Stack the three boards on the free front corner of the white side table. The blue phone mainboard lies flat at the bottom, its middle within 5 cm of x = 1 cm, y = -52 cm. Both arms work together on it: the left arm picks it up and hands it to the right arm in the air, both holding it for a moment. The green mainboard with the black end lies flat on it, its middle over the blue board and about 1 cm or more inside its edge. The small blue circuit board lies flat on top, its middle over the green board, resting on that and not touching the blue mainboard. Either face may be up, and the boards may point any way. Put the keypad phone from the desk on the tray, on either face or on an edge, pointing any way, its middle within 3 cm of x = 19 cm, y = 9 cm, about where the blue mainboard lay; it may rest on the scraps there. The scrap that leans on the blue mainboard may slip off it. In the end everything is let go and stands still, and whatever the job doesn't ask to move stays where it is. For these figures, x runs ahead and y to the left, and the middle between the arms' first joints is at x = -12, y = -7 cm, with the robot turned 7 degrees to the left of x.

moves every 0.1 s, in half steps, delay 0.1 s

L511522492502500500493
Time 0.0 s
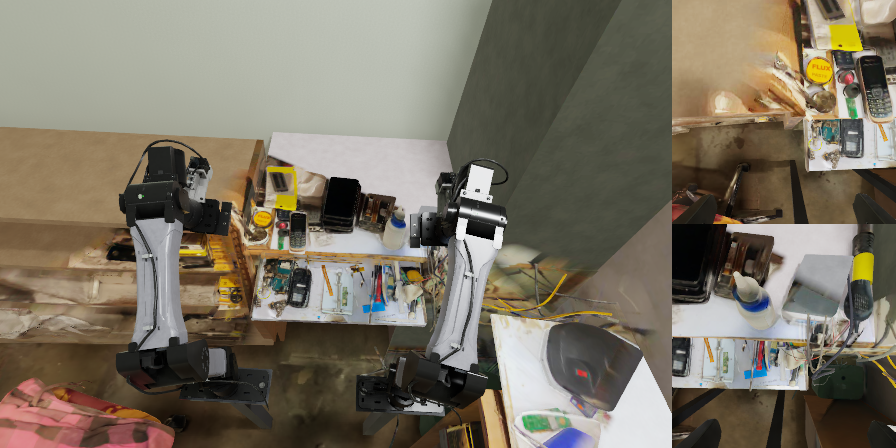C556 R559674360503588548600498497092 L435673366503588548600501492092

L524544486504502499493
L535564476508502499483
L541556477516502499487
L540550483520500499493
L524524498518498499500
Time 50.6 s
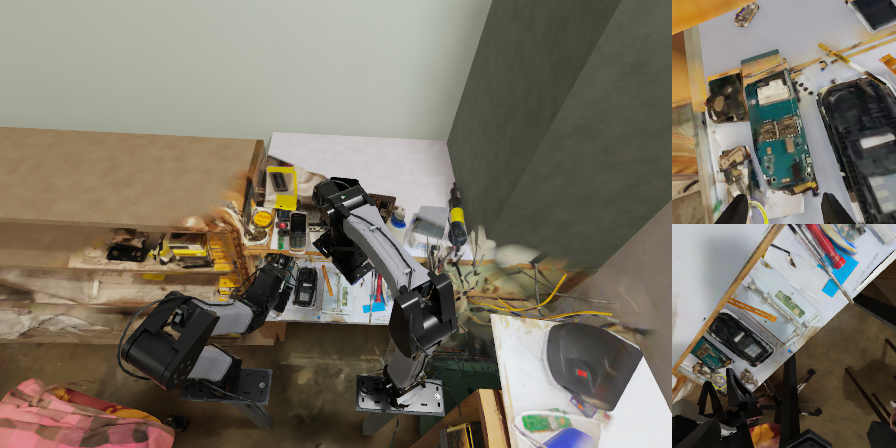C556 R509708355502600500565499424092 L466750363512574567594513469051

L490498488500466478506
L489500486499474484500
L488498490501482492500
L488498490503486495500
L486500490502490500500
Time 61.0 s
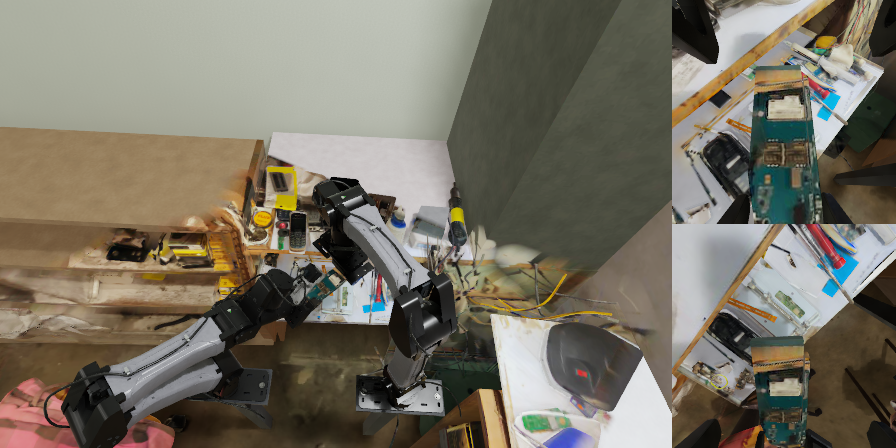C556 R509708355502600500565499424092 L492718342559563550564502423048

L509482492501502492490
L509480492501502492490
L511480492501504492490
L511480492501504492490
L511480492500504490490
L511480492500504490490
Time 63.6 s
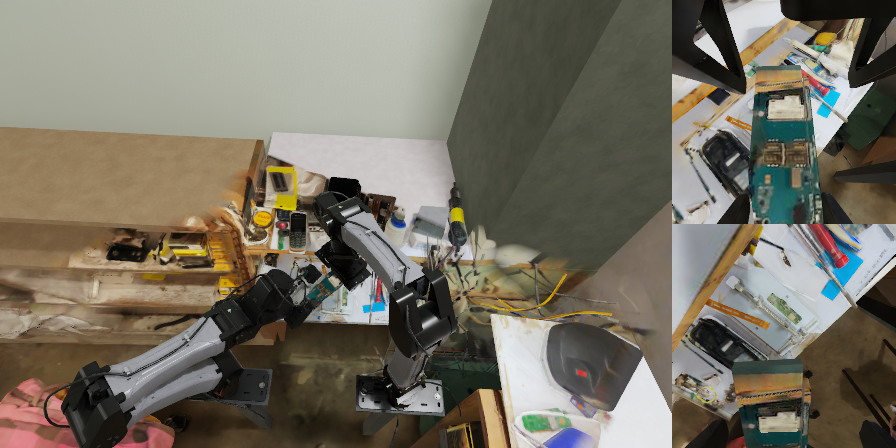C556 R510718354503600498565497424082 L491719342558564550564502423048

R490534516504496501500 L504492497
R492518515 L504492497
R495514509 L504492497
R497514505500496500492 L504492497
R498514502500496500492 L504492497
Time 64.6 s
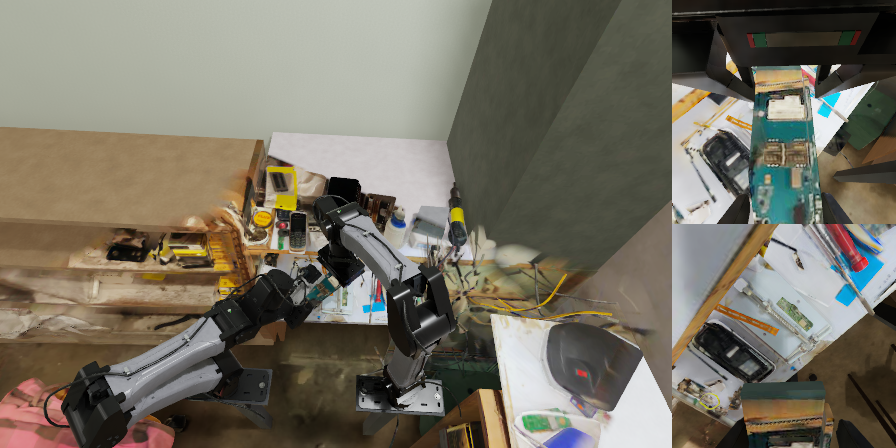C556 R508722357501600501566500425052 L491719342558564550564502423048

R502514498498498498484
R502514498498498498484 L502496500
R502514498498496498492 L504498499
R502514498498498498492 L504496499
R502514498498498498492 L502496500
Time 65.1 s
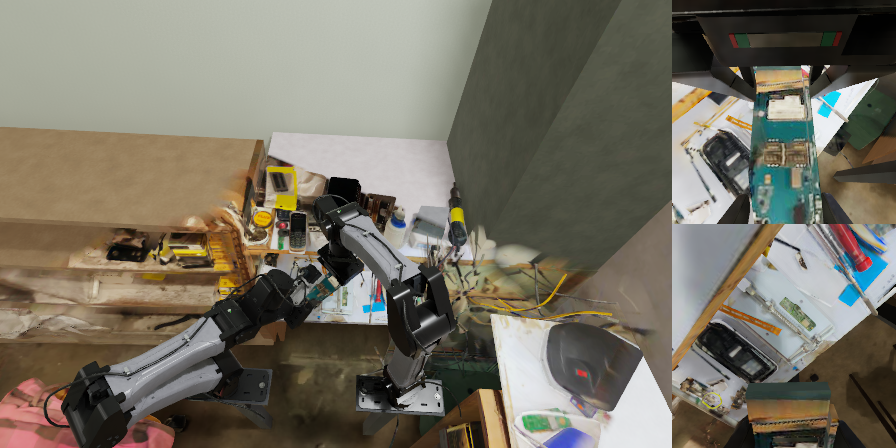C556 R508722357501600501566500425048 L491719342558564550564502423048

R502514498 L502496500
R502514498 L502496500
R502514498 L502496500
R502512498 L504496499
R504510499 L504494501
R504508499 L504494501
R504506501 L506492501
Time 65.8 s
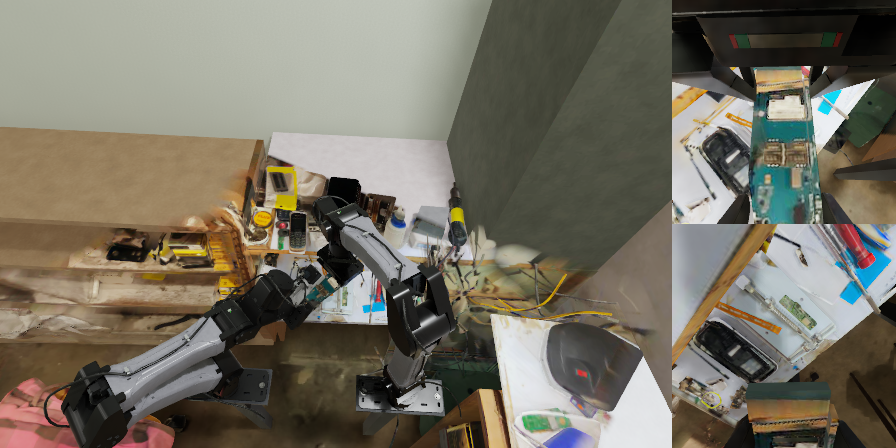C556 R508723357500600500566501425048 L491720342558565549564502423048

R504504501 L506492501501500496523
R506504501 L506492501501500496523
R506504501 L507492503503500495516
R504500501 L506492501
L506492501
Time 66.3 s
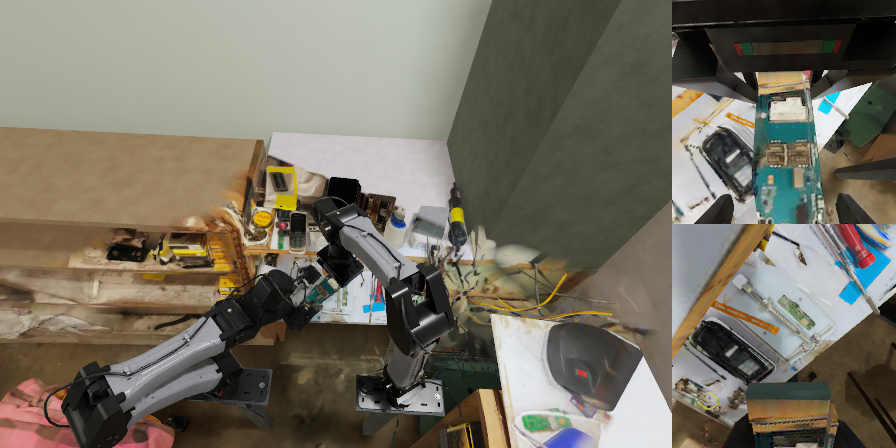C556 R508724356500600499566500425048 L491720342557565549564502423070

R504500501 L506492501
R505498503 L487490486
R505498503 L469486471
R503498504 L444484459500494498500
R503498504 L425500452494486503500
R526486498 L429514473487472508500
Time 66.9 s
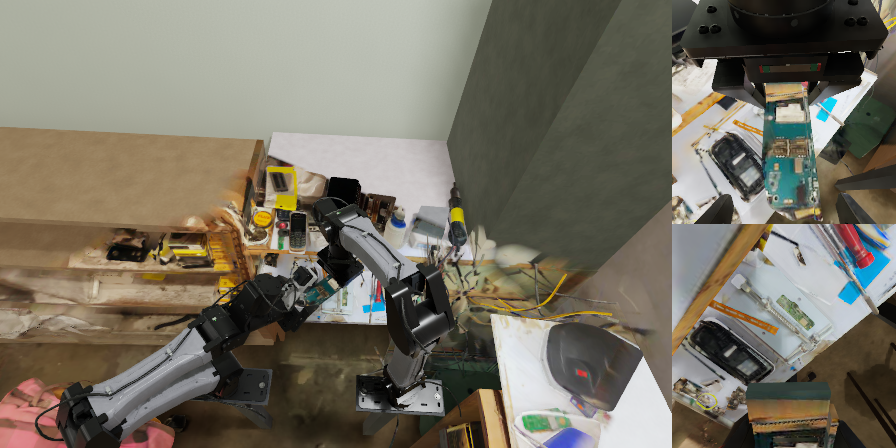C556 R508724356500600499566499425048 L487713339561558554565503424070

R549474490 L441514498483460509500
R570460482 L458512517483456509500
R583442474504502497490 L468496526488456504500
R586432467 L475488531494458501500
R563446467 L480490524496468501500
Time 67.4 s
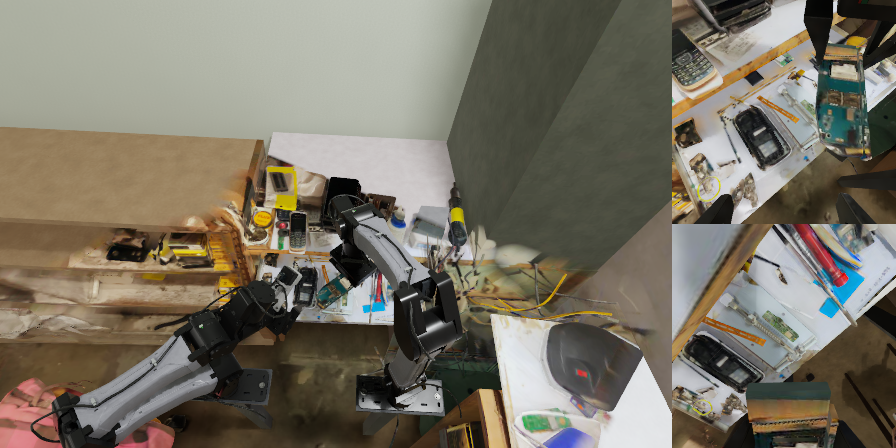C556 R517721356500600500565500424048 L479713339547563561578502438070

R565456463 L482488527496468499500
R573460461497496496490 L485486533496468499500
R586454457 L488484538496464499500
R567456464 L489488532498472498500
R564460459500490498490 L492486540499470496500
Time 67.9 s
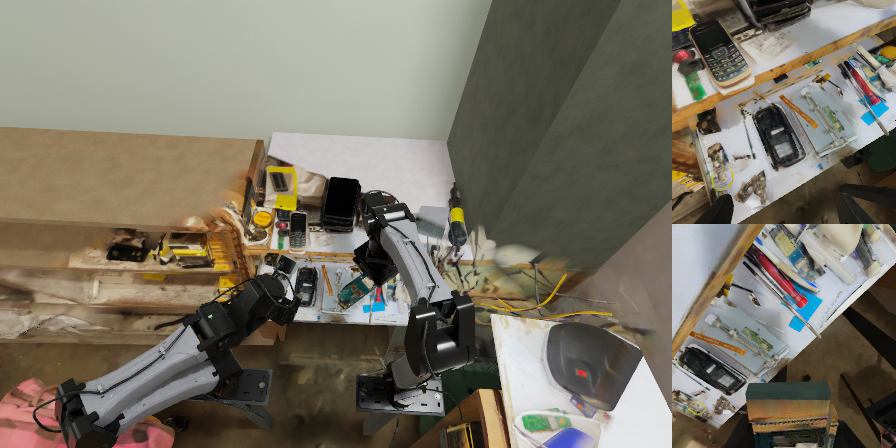C556 R531714352500600500563500422048 L478712344535566566587502451070

R568464458498488498490 L494482552501466494500
R584464456498490498490 L499476565503462493500
R562468459500490498490 L501474553505468493500
R558472458498486500490 L504474558507468491500
R564474457498482500490 L505474566507466491500
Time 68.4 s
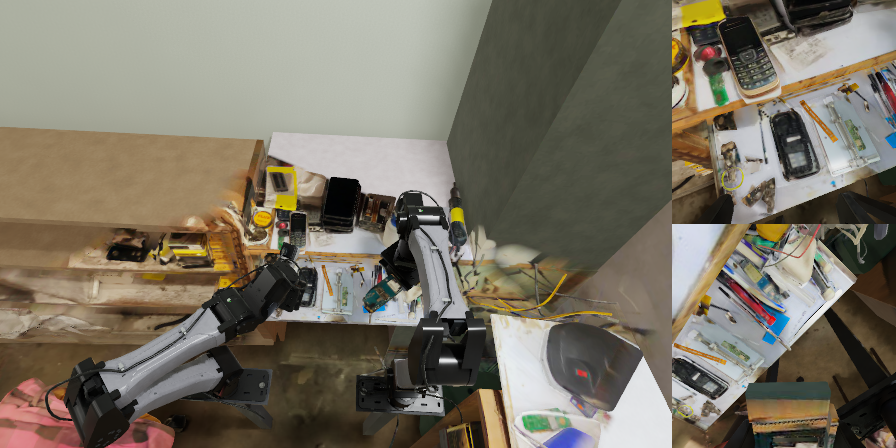C556 R544710348500600500564500423048 L478713351523569569594503466070

R582474454498484500490 L507472580507462491500
R556476460500486500490 L507476564507470491500
R552476459500480500490 L505484566507470491500
R556478458500476500490 L504486570507468491500
R575478453500478500490 L507488588505464493500
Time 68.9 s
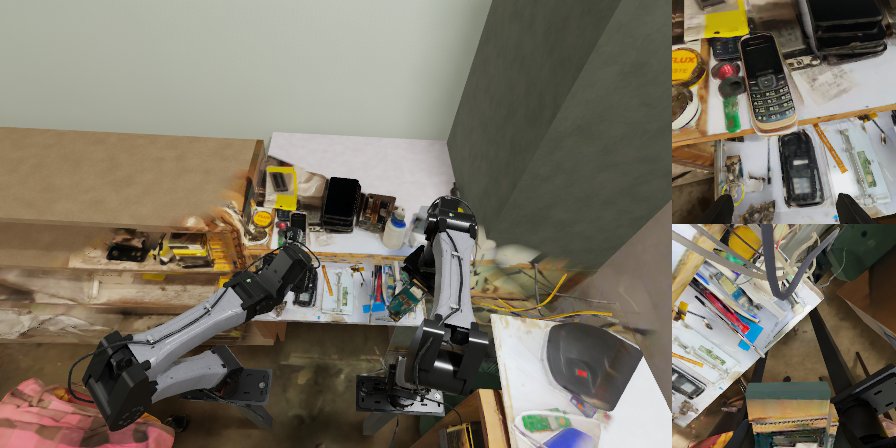C556 R558709344499600498568499427048 L480712362512569571598503481070

R555478462500480500490 L505488568505472493500
R551480463500474500490 L501488557507476493500
R557480464500470500490 L500492549507480493500
R574480459500470500490 L501498557505478495500
R556480470500474500490 L499498545506482497500
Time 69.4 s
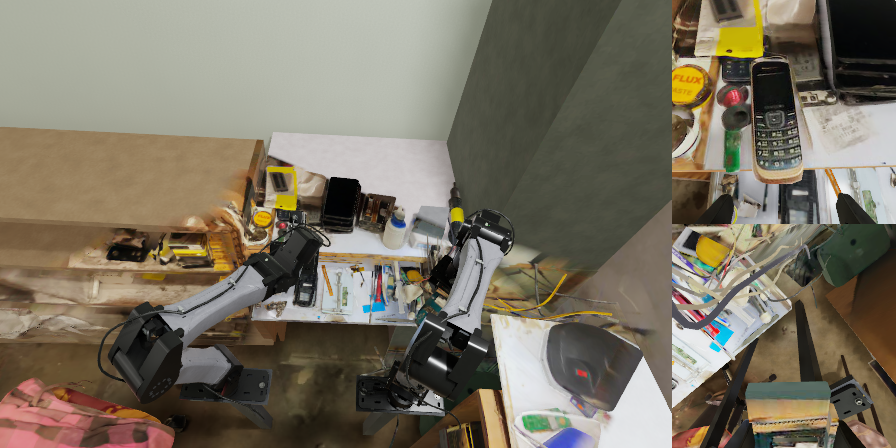C556 R572709337497600497574500433048 L482713373503569572600502494070

R557484474500468498490 L497494531506486497500
R564486473500464498490 L493488517505490495500
R580488466500462498490 L492488515505490495500
R563486475499470496490 L492490513506492497500
R563488477499464496490 L494490513506492497500
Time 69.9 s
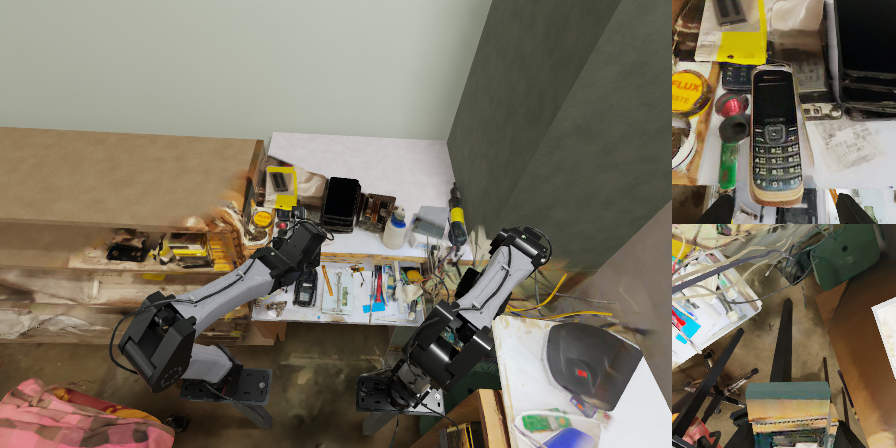C556 R584710330495600495583501444048 L482713376501569572600502497070

R571488476501462496490 L494490513504492497500
R586490471501460496490 L494492511504492497500
R590494469501460494490 L492492512504492497500
R585496476503458491490 L492492512504492497500
R576496481503462491490 L492492512504492497500
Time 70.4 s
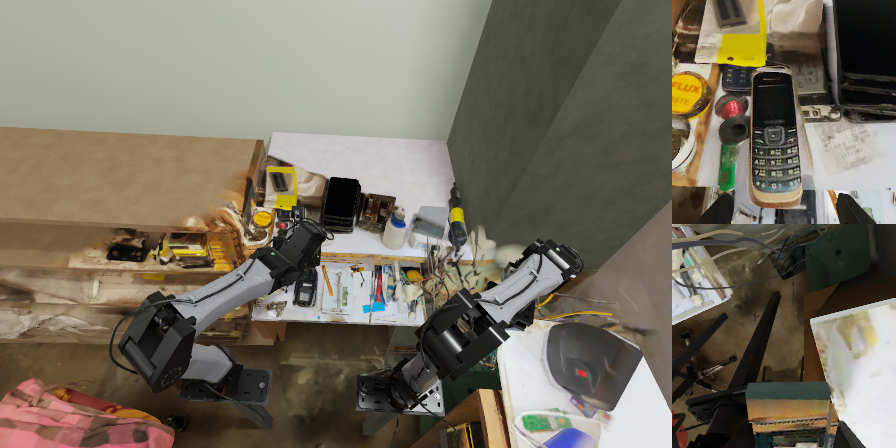C556 R597712323493599492592504461048 L482713376501569573600502497070

R568494485502468489490 L494492511504492497500
R556490493502474489490 L492492512504492497500
R548490494504480489490 L493494509504494497500
R544492497504484489490 L495494509502494498500
R542492497505488491490 L495494509502494498500
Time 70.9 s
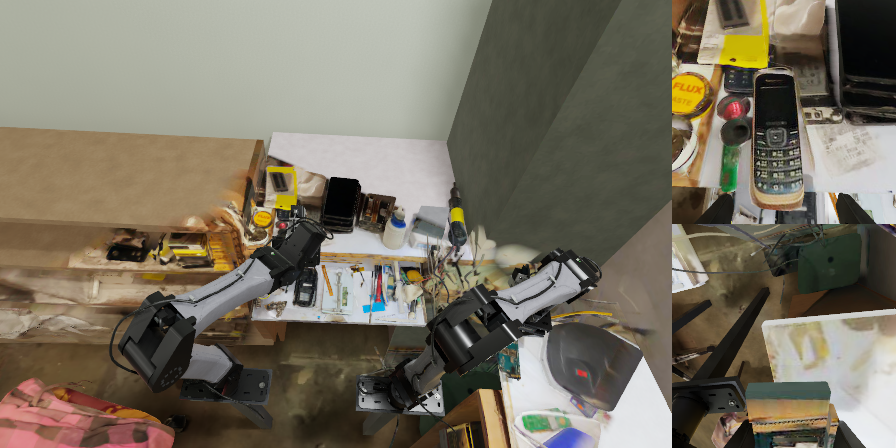C556 R605715320494599492597504476048 L482713376501568573600501498070

R540492497503490491490 L495494507
R538492500503492491490 L495496507
R536490500502492489490 L495498507
R536490498502492489490 L495498507
R534488498502494489490 L495498507
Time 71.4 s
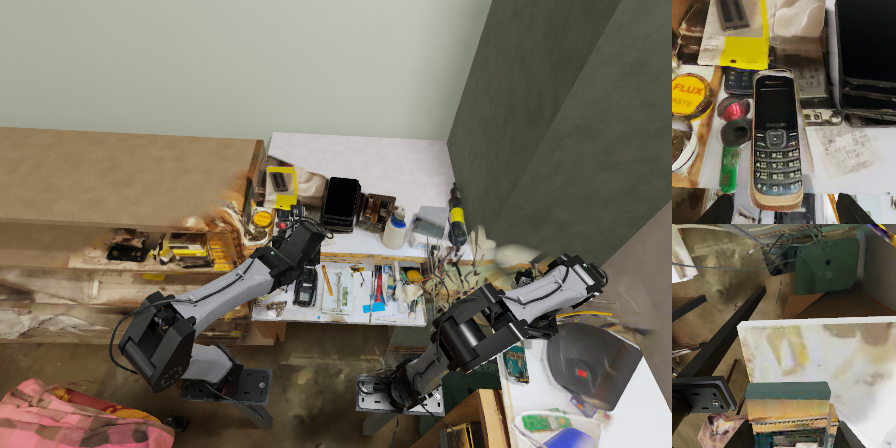C556 R608717319494599492598504481048 L482713377501568573600501499070

R528486499502496489490 L495498507
R525484502503498491490 L495498507
R523484502503500491490 L495498505
R521482503503500491490 L496500503
R521482503503502491490
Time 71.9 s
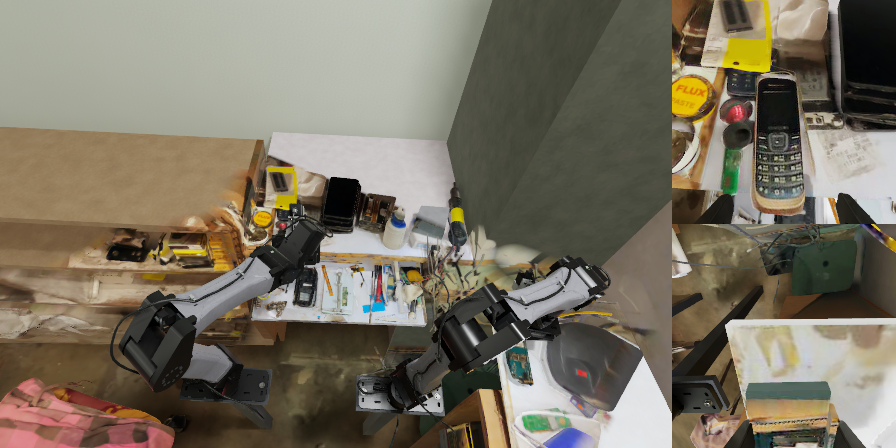C556 R610718318495600492599504484048 L482712377500568574600500500070

R521482505503500491490
R521482505503502491490
R521482505503502491490
R521482503503502491490
R521482503503502491490
R521482503503502491490
R521482503503502491490
R519482503503500491490
R515486504501500492490
R509492503
